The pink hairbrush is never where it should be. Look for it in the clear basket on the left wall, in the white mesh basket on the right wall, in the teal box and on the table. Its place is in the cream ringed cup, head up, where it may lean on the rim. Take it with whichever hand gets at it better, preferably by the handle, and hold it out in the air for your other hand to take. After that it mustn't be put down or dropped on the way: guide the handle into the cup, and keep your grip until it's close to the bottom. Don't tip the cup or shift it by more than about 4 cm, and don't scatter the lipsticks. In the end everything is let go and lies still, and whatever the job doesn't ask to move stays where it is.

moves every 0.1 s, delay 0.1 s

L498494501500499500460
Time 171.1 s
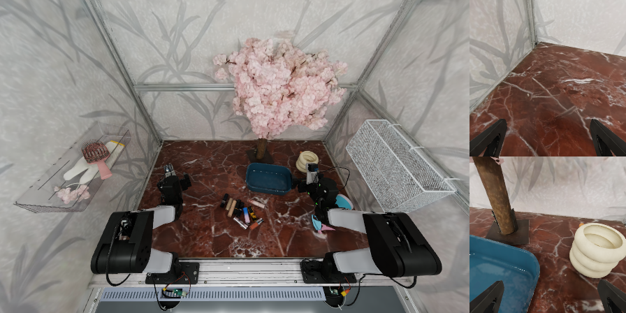C550 R582669365490529595599499510095 L423674361463535586592500540096

L496487502500499499460
L492468504500497499469
L487448507502496499490
L482430507503494499494
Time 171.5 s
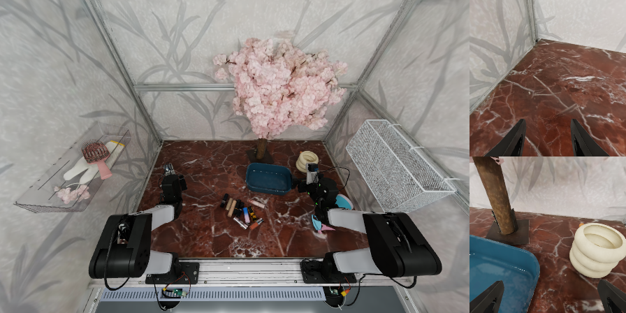C550 R582669365490529595599499510095 L422668362462536585591500541047

L480429503501493499500
L481435498497493499500
L481440493494492500500
L480442488493491501500
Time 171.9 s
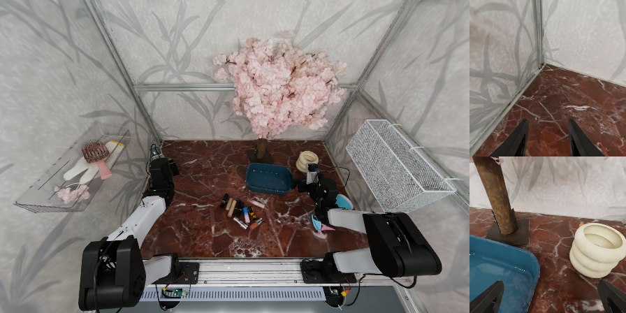C550 R582669365490529595599499510095 L417643365458531585589497545047

L480440484493490502500
L479439478494489503500
L479437474494489503500
L478439468493489504500
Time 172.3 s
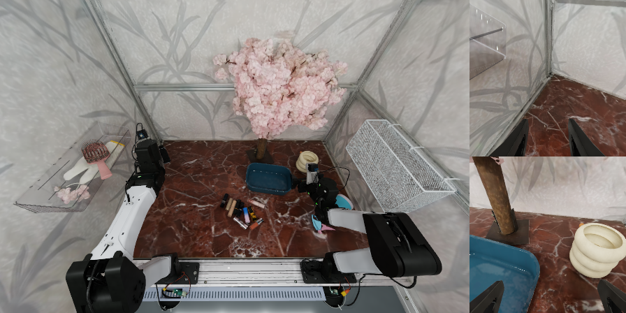C550 R582669365490529595599499510095 L412622363451532581585500552047

L479439463493489504500
L480443456491489503500
L480448451490489503500
L481458443487489501500
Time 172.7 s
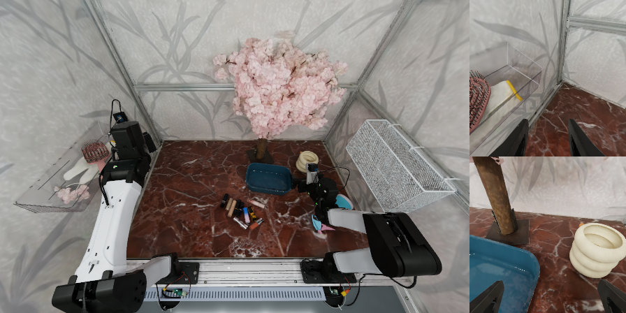C550 R581669365490529595599499510095 L407599354443532576580502560047

L482469438484489499500
L487489440482491496500
L491504443481492493500
L495514448482494491500
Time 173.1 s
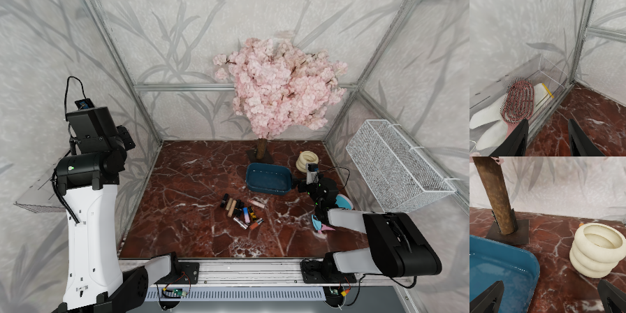C550 R581670365490529595599499510095 L403586339437537568575505566047

L498515463486496492500
L501514470489497492500
L503514475491498492500
L503511476493498492500
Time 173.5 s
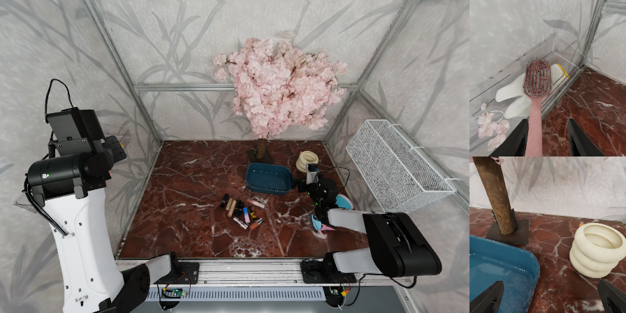C550 R581670365490529595599499510095 L402590327437551559572509568047

L503508478495498492500
L503506481496498493500
L503505484497498494500
L502504489498499496500
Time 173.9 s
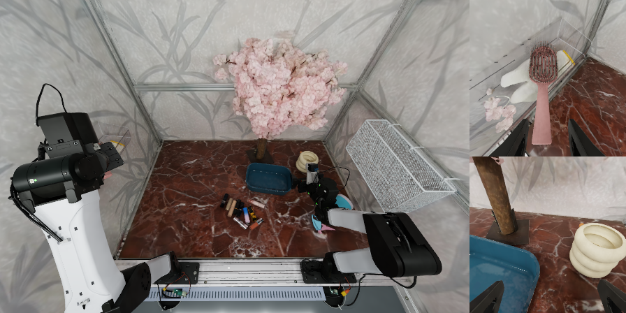C550 R581670365490529595599499510095 L403592321440557555572508569047

L501504490498499496500
L501503490499499497500
L502502489499499496500
L502501489499499497500
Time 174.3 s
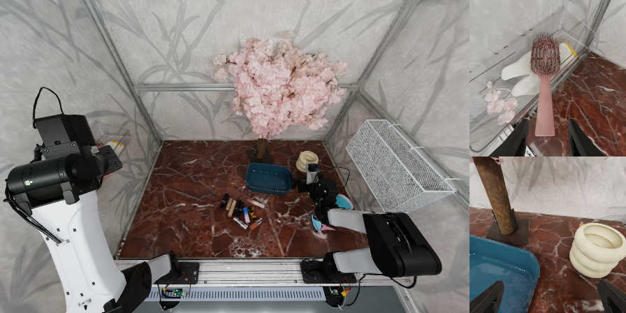C550 R581670365490529595599499510095 L403594319442561554572507569047

L502499490
L501498493
L501497495
L500497496
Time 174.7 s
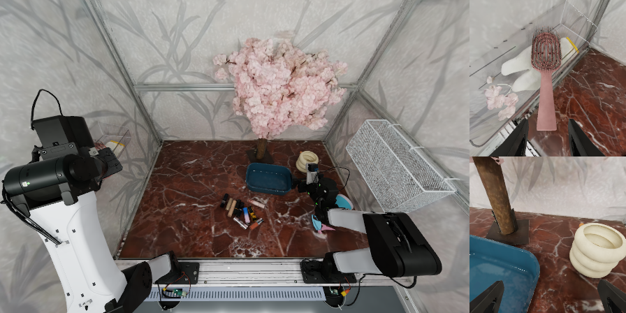C550 R581670365490529595599499510095 L403594318443563553572507569047

L500496496
L500496496
L500496496
L500497497
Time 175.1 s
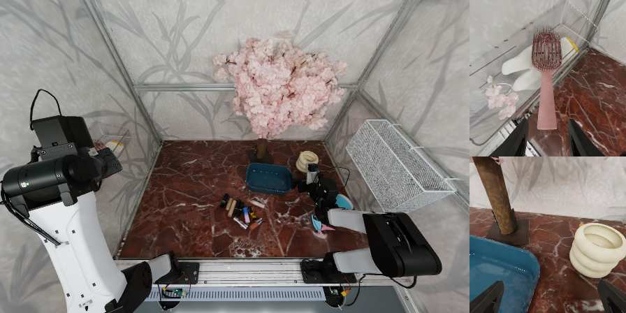C550 R581670365490529595599499510095 L403594317443563553571507570047

L500499498
hold
hold
hold
hold
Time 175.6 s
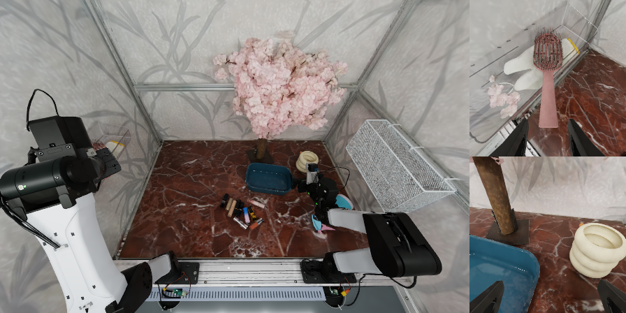C550 R581670365490529595599499510095 L403593317442562553571506570047

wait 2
L496507504
L492514508
L488520512
L487519516
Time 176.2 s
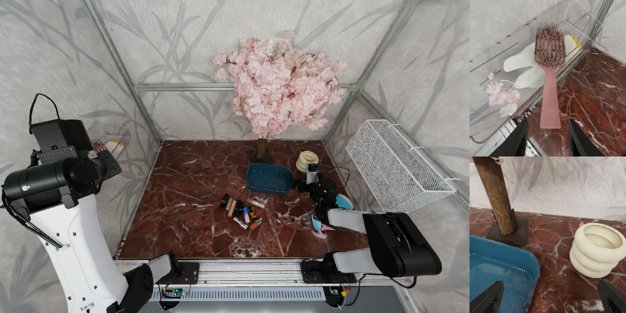C550 R581670365490529595599499510095 L402598316443565550570506571047

L487514518501502502500
L489508517502502502500
L491504514503502503500
L493504512502502502500
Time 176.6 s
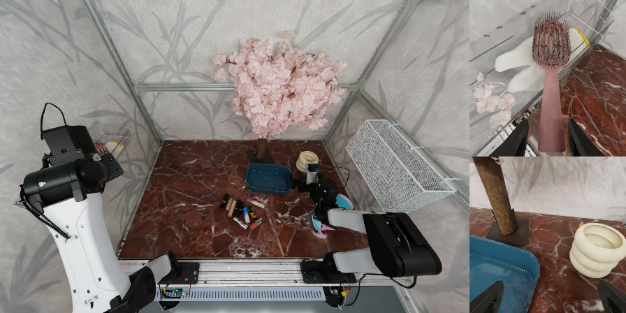C550 R581670365490529595599499510095 L399603320443565550570506572047

L494505510501502502500
L494503509501502502500
L494505509501502502500
L494505509
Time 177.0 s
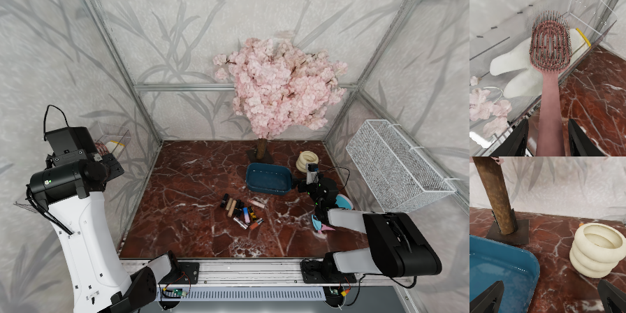C550 R581670365490529595599499510095 L397605321443565550570506571047

L495504508
L496501507501502502500
L497499505501501502500
L498498504
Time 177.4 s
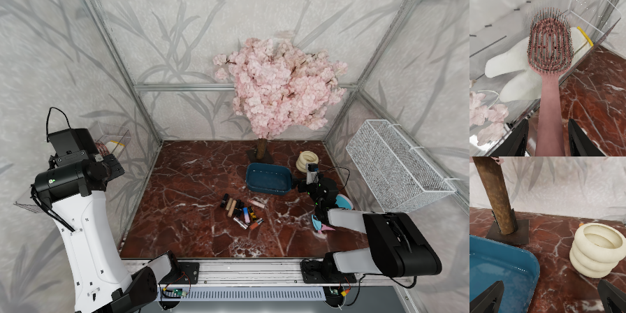C550 R581670365490529595599499510095 L396607322443565550570506571047

L499499504
L499498504
L499499504
L499499503
L499500502
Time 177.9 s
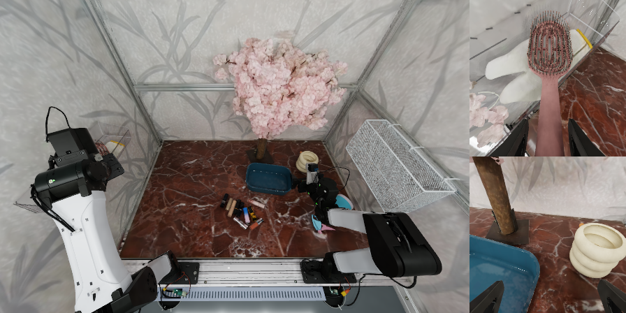C550 R581670365490529595599499510095 L396606323443564551570506571047

hold
hold
hold
hold
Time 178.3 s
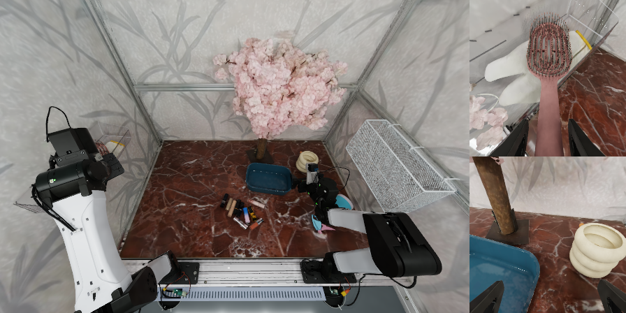C550 R581670365490529595599499510095 L396606323443564551570506571047

L499500499500500501460
L499500499500500501460
L500500499500500500474
L500500499500500500475
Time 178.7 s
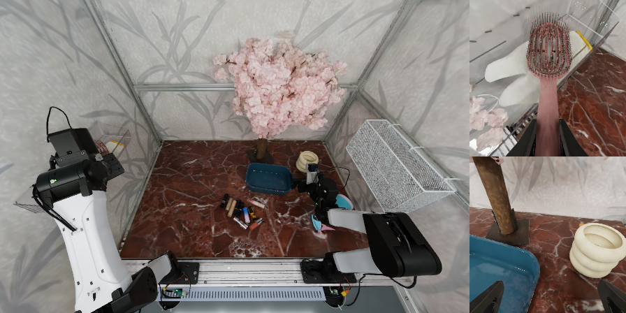C550 R581670365490529595599499510095 L395606323442564551570507571026

L501500499500500500475
R500499500500500501500 L501495500501501502490
R499499501499500502500 L501490500503502503490
R498497501498499504500 L502479503507505507490
R497495502497499506500 L504470506510508510490
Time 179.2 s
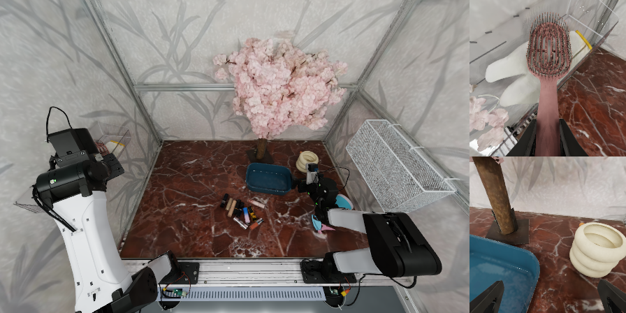C550 R581670365490531595599500510095 L396606323442563552571508570026

R496490504496498510500 L511468515513513513490
R495483506496498512500 L518472523514517514490
R494478507495498515500 L525483532513522513490
R493479505493497516500 L528489537513523512490
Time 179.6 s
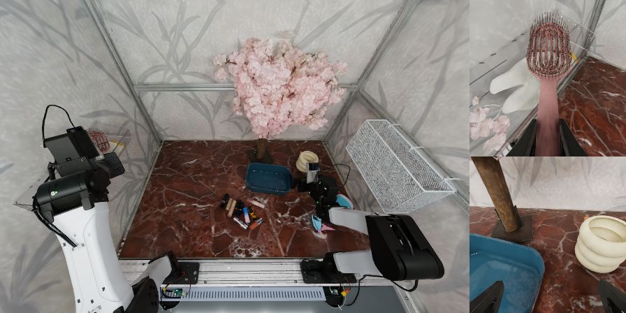C550 R580670366486535593599508511095 L399601325442552563577511563026

R492482503491497517500 L531492539513525512490
R492484501490497517500 L534492540514525512490
R491484499490497517500 L536491538515525513490
R491482499490497516500 L537490537516525513490
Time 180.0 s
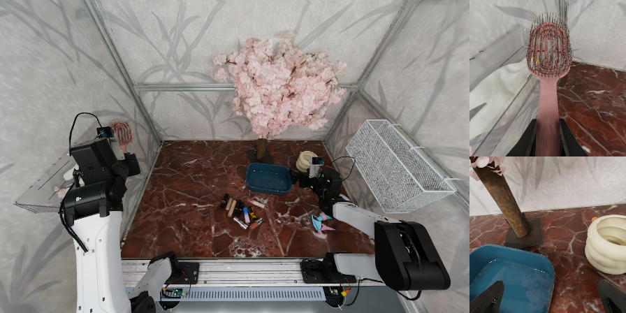C550 R578665367478540589596526512095 L410606336456542579590517541026

R493484499493498512500 L527486528514519509490
R493483499493498512500 L528486526514519509490
R493482498492498513500 L532488526515520509490
R495482499494498511500 L528492521513517508490
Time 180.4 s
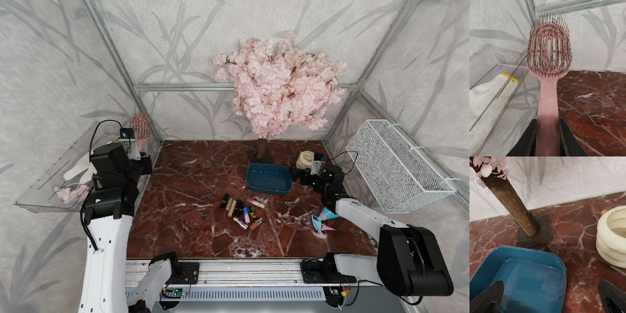C550 R576663366472545585592538511095 L418608343468533589594523525026

R494477499495498511500 L532495521512519508490
R493476498494498512500 L534493522514520509490
R493478498495499511500 L530491518513517508490
R493475498495499511500 L535493517513519508490
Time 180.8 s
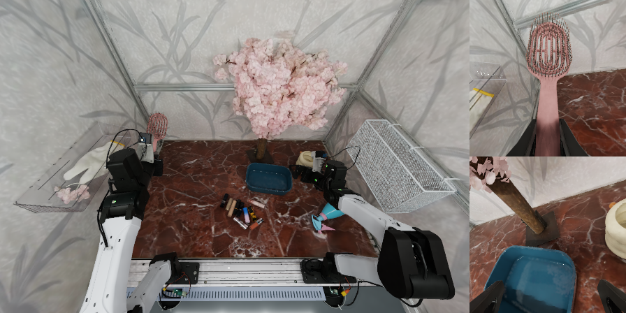C550 R574658366466548581588547509095 L426615348482528594595529510026

R493476496494498512500 L537493517515520509490
R494477497495498510500 L533493514514518507490
R494474497494498511500 L537495513514519508490
R492474495493498512500 L539493512515520509490
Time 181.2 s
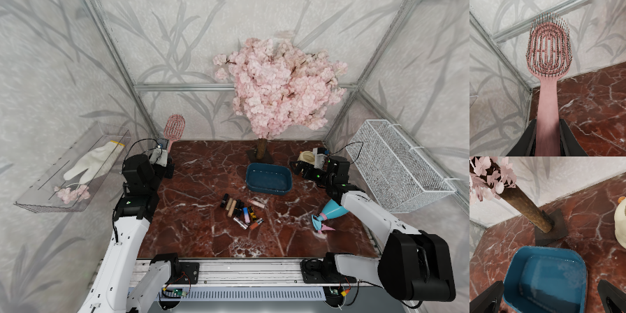C550 R573655365462549578583555506095 L434619352494522597594535498026

R493475495494498510500 L535491510514517507490
R492474494494498511500 L538495509514519508490
R492474492493498512500 L540496509515520508490
R493475494494499510500 L535497507514517507490
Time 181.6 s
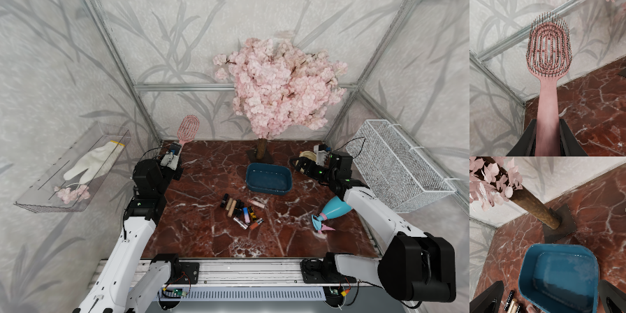C550 R571651364456551573577563502095 L443623354508515599589543486026

R493472493494499511500 L539499505514519507490
R492471492493498511500 L541496504516519508490
R493474492494498510500 L536493503515517506490
R492472491494498510500 L539495501515518507490
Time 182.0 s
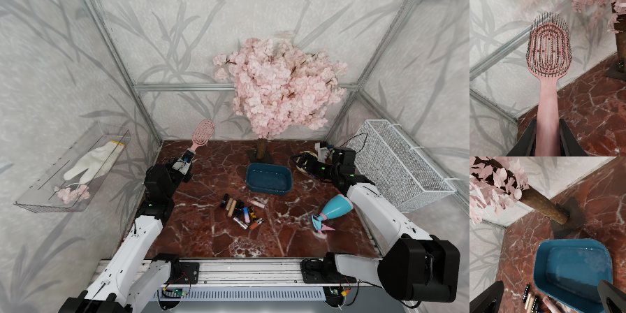C550 R568644363450552569570571497095 L455629356525509596581552474026

R491473489492498511500 L541494499516519507490
R492476491494498510500 L536492498515517506490
R492473490493498511500 L540494497515518506490
R491474488492498511500 L542493496517519507490
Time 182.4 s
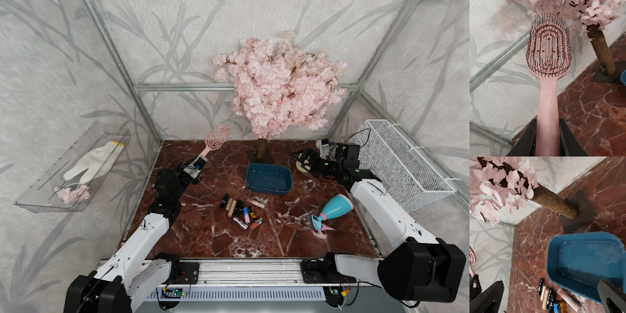C550 R566639361445552565564576493095 L464632356537504593574559468026

R493475490493498510500 L537493496515516505490
R492474489493498510500 L541494494516518505490
R491475488491498511500 L542492492517518505490
R492478489492498510500 L537491493516516504490
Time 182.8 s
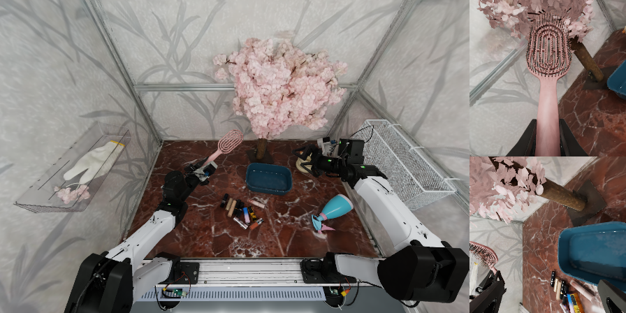C550 R564633359439552560557581487095 L476635356552497585563568463026

R492476489491498510500 L540493491516517505490
R491477487490497511500 L542493491517517504490
R492479489491498510500 L538493492516515504490
R492481488491498509500 L541495490516516503490
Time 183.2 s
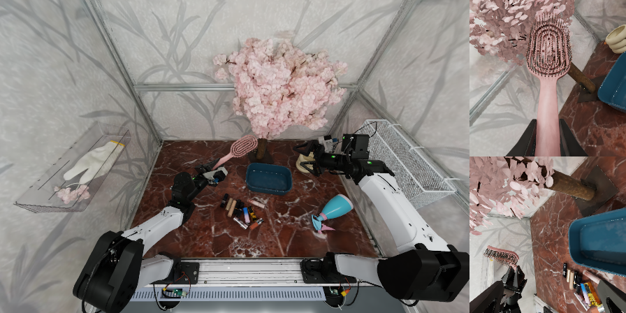C550 R562626356434550556549585482095 L489637355565493576553576462026

R493483488490498509500 L540492490518516503490
R493482489491498509500 L540491491518515502490
R494484490493498508500 L537490491517514501490
R495487492494498506500 L531484492516512499490
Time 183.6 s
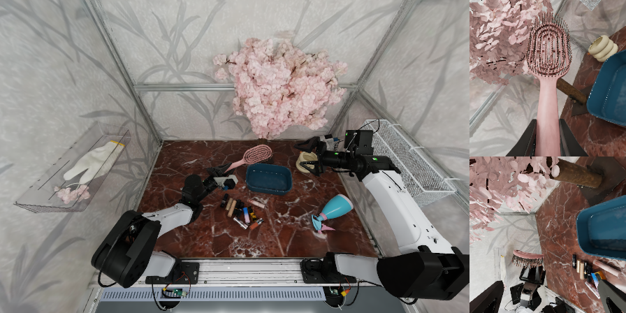C550 R560622354430550552544587477095 L498641353574491567544581462026

R496489493495498505500 L526481494515510498490
R497489495496498504500 L522483495513509498490
R497490495497498504500 L519486495511508499490
R497491496498499503500 L516488496509507499490
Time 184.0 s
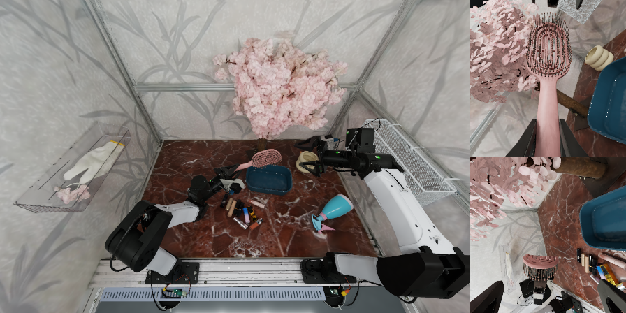C550 R559620352428549548541587472095 L506641352579485559540586468026

R498491496498499503500 L514489496508506499490
R498491497499499503500 L514490497507506498490
R498490497499499503500 L514492497506506498490
R498490497499499503500 L514493497506506499490
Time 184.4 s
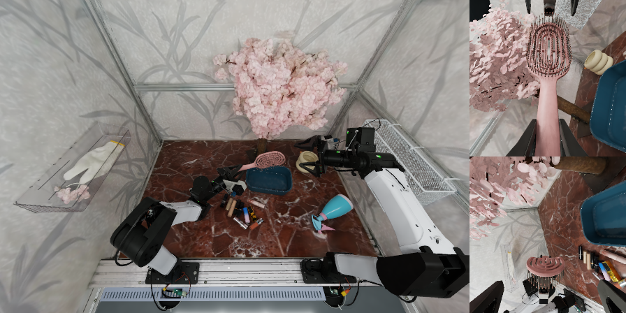C550 R559620351427549547540587471095 L509641351581483556539587470026

R498490498 L511492498505505499490
R499491498 L508491499505504498490
R499492499 L506491499504504498490
R499493499 L506492500503504498490
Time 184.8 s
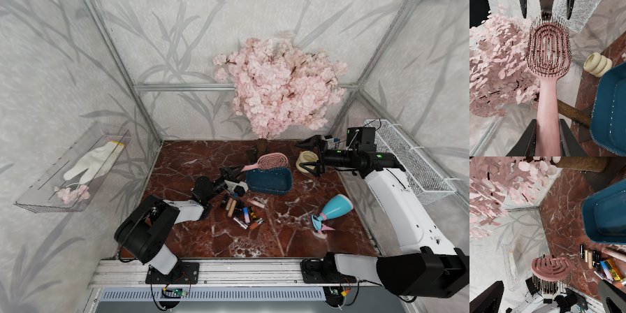C550 R559619351427549547539587470095 L510641351582482554538588472026

R499493499 L505492500503503498490
R499494499 L505492500502503498490
R500496499 L504494500502502499490
L503496499
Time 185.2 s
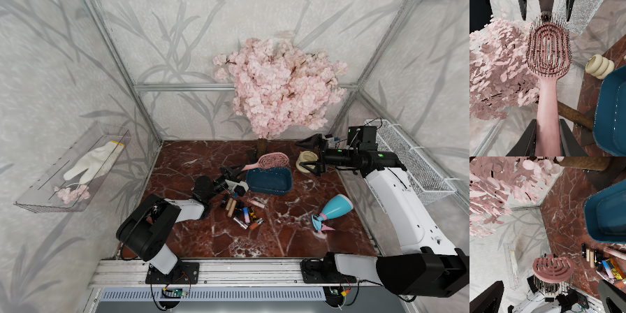C550 R558617351426548546538588470095 L511639351583480552538588473026

L502499499
hold
hold
hold
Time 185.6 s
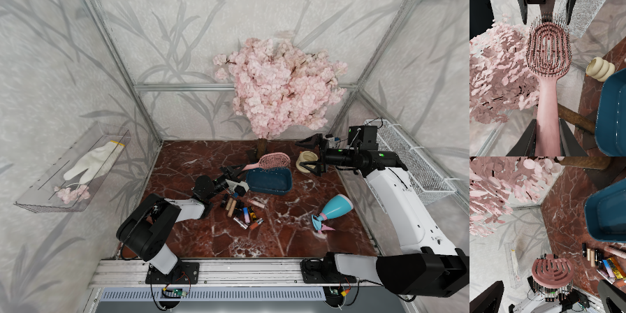C550 R558617351425548546538588470095 L512639350584479550538589473026

hold
hold
R489505500
R478510501501499501500
R468517501
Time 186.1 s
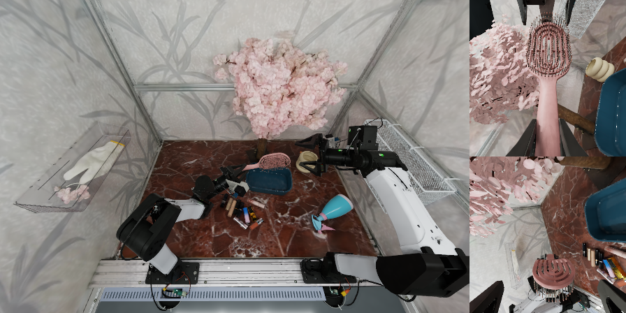C550 R556618351424547545537588470095 L512639350584479550538589473026

R467518501501499501500
R473512503503501501500
R479506505505503501500
R485504505505504500500
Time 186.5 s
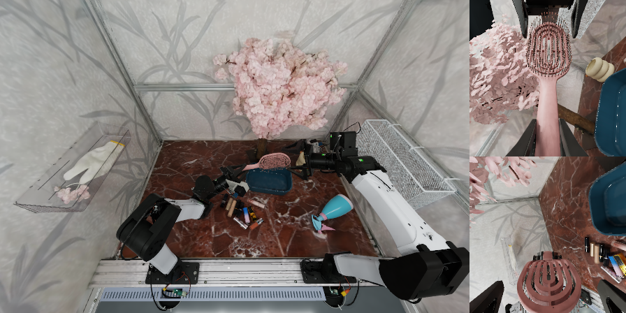C550 R545625350422548540537587469095 L512639350584479550538589473026

R487503504505503500500
R490501504505503500500
R491502503504503500500
R492503501503503500500
